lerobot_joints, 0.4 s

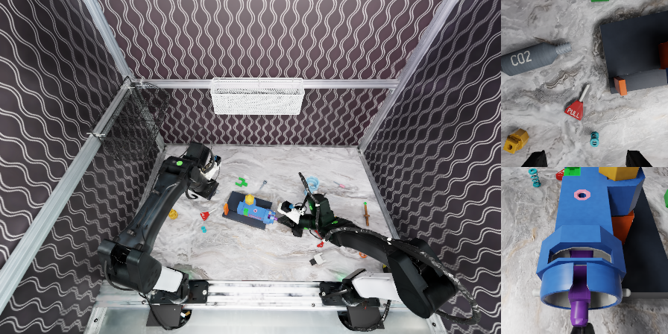R joints 28 77 29 6 -35 -27, 242 -68 100, 27 79 -55, 95 -32 -1, 0. L joints -16 84 85 -71 0 11, 307 215 227, 33 -8 -94, -44 -89 -8, 54. Camera -104 45 890, 62 1 -79, 1 -100 0
{"right_j1.pos": 27.6, "right_j2.pos": 76.9, "right_j3.pos": 28.6, "right_j4.pos": 6.2, "right_j5.pos": -35.0, "right_j6.pos": -26.8, "right_grip.pos": 0, "left_j1.pos": -15.8, "left_j2.pos": 84.4, "left_j3.pos": 85.1, "left_j4.pos": -70.7, "left_j5.pos": 0.3, "left_j6.pos": 11.0, "left_grip.pos": 57}

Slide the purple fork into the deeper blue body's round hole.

{"right_j1.pos": 19.1, "right_j2.pos": 66.5, "right_j3.pos": 24.7, "right_j4.pos": -3.7, "right_j5.pos": -38.7, "right_j6.pos": -33.4, "right_grip.pos": 34, "left_j1.pos": -15.8, "left_j2.pos": 84.4, "left_j3.pos": 85.1, "left_j4.pos": -70.7, "left_j5.pos": 0.3, "left_j6.pos": 11.0, "left_grip.pos": 58}
